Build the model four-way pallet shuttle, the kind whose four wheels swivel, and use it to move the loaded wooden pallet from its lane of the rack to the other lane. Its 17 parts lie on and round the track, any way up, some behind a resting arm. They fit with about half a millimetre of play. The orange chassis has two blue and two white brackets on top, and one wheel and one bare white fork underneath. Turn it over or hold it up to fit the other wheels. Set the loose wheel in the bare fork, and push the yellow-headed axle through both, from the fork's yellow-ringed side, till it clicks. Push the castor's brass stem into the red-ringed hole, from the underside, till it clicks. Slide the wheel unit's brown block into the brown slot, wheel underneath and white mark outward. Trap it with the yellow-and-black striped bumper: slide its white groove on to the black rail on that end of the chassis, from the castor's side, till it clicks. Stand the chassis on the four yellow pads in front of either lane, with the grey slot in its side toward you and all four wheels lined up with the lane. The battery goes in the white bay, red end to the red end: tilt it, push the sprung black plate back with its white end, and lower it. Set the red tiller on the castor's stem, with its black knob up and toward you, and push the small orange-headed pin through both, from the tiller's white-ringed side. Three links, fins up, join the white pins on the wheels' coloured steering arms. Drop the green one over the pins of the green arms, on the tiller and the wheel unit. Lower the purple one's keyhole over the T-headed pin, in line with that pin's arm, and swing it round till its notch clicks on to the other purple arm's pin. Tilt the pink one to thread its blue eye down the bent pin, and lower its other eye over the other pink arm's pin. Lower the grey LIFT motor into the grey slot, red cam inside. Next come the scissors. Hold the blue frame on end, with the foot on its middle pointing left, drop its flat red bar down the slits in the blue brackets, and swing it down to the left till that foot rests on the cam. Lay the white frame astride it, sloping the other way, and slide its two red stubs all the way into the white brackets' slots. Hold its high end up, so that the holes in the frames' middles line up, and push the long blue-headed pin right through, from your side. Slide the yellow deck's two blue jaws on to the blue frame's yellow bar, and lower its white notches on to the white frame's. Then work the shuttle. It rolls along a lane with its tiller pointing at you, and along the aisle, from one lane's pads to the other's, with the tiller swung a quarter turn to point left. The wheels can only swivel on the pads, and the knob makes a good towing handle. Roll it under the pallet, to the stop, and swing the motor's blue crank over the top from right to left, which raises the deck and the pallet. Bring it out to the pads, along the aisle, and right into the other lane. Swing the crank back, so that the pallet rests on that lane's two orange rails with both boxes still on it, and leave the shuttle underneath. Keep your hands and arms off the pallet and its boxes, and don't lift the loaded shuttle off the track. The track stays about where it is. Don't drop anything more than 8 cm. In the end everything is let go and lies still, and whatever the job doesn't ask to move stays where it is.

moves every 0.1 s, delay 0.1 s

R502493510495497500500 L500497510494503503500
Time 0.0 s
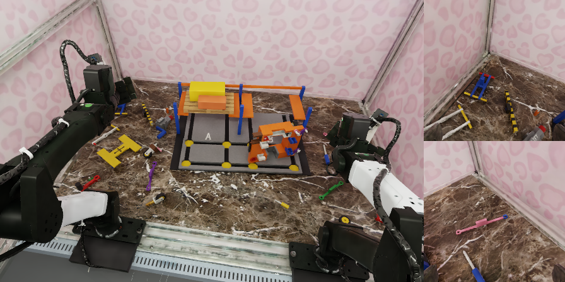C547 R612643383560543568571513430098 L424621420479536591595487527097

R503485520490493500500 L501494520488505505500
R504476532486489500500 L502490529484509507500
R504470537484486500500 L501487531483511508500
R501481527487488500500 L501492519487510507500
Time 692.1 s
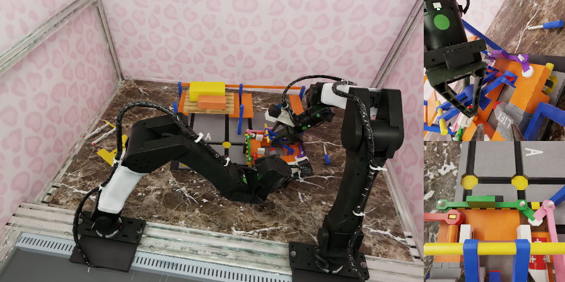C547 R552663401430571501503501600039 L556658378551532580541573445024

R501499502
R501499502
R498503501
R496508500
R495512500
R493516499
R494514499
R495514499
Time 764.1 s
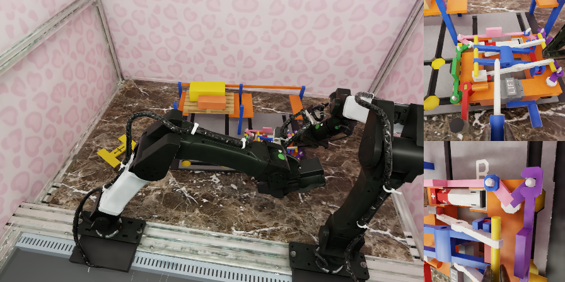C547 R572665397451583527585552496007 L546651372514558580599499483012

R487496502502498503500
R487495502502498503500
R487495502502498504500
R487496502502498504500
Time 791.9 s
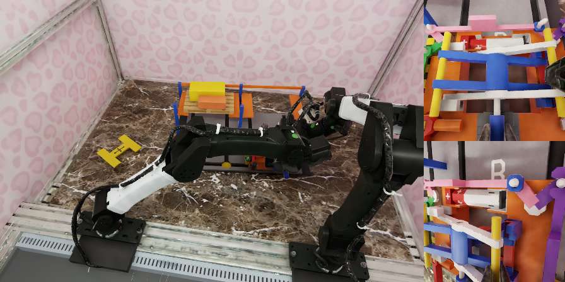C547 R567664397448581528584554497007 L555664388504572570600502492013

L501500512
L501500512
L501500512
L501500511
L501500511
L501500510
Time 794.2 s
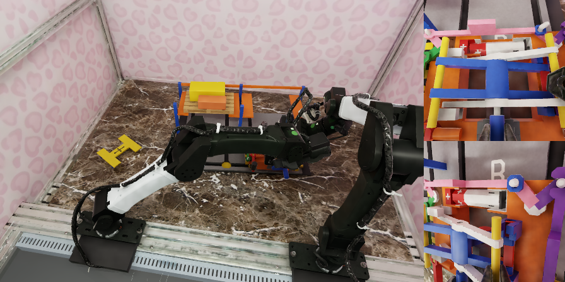C547 R567664397448581528584554497007 L555665390504572569600503492013

L503499504503499496500
L502500505503500496500
L501499505502499497500
L500499502
L500499502
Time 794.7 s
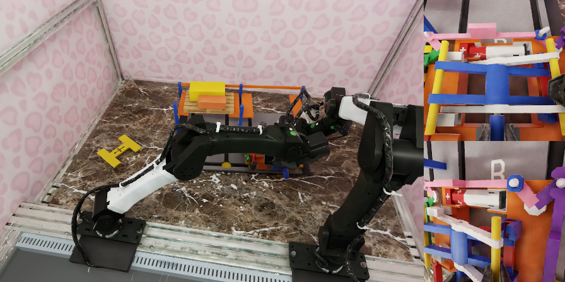C547 R567664397448581528584554497007 L555665391504571570600501492013

L500499502
hold
hold
hold
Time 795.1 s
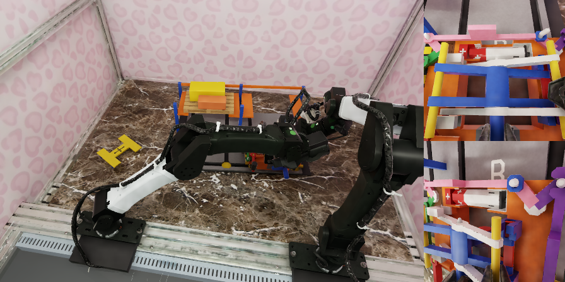C547 R567664397448581528584554497007 L555665392505571570600501492013

L500499500500499499514
L500499500500499499513
L501499498500499499508
L502499493
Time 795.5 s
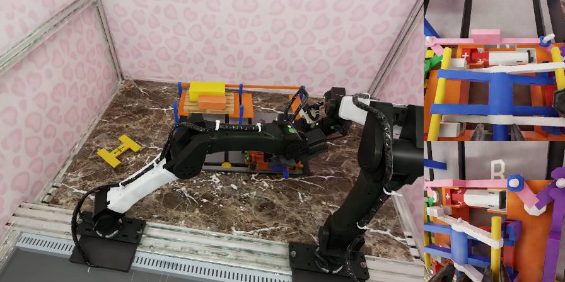C547 R567664397448581528584554497007 L554665394504571570600501494025

L502499494
L502499494
L502494490500501500500
L502490486500502500500
L500483482
L498478476
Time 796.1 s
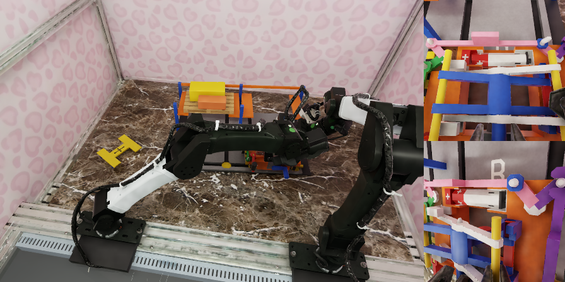C547 R567664397448581528584554497007 L555663393504571570600500494025

L498473474
L496470475
L494479482
L492489489498500503500
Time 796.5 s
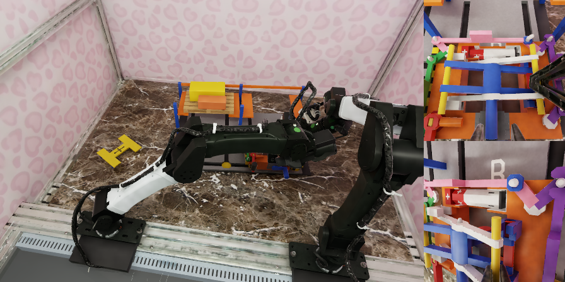C547 R567664397448581528584554497007 L556657387506570571600499492025

L492495493498500503500
L494496494
L495499495
L496499495
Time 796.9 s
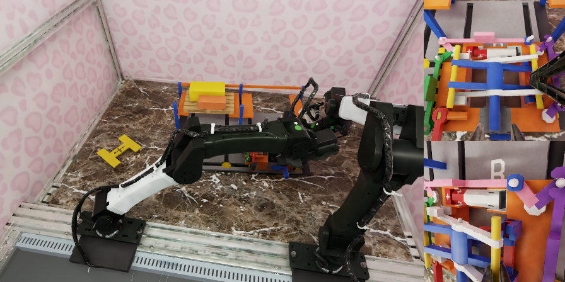C547 R567664397448581528584554497007 L555655386505571571600500493025

L497499495
L499499495
L501498496
L501498496
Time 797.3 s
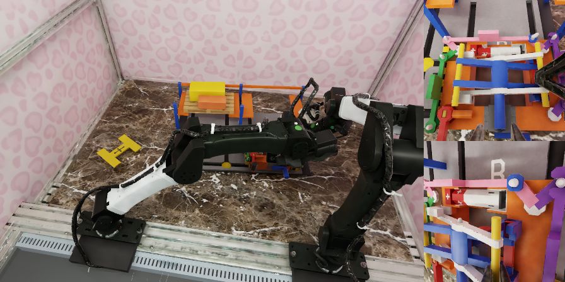C547 R567664397448581528584554497007 L554655386504571570600502493025

L501498498
L501498499
L501498500
L501498500
L501498500
L501498500
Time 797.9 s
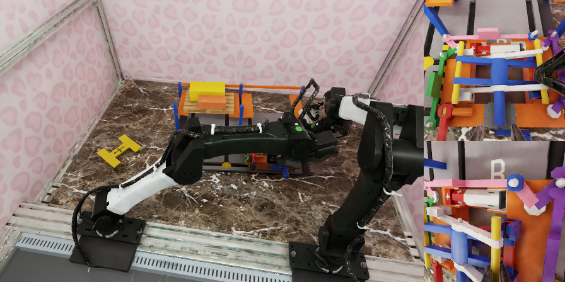C547 R567664397448581528584554497007 L554655385504571570600502492025

L501498500
L501498500
L501497500
L501497501
L501497501
L501497501
L500498500
L500498500
hold
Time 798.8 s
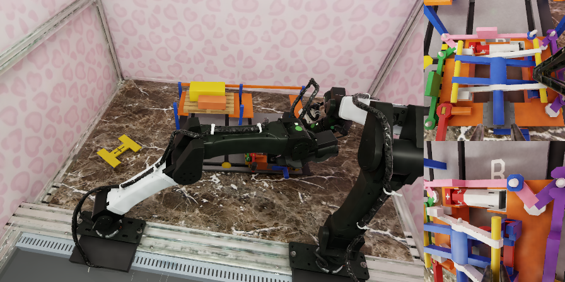C547 R567664397448581528584554497007 L554655385504572570600501492025

hold
hold
hold
R500501500500500500514
R500501500500500500513
